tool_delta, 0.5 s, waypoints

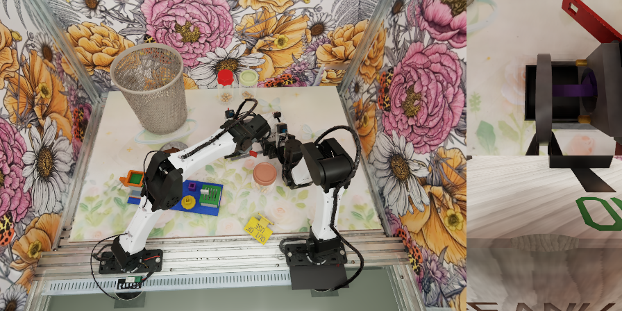R 167 889 612, -27 29 92, 96 2 28, 85. L 0 821 538, -17 82 55, 96 2 26, 9. Camera 937, 0 86 51, 100 0 0

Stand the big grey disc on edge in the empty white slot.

R500500500500500500490 L448337435491461537491
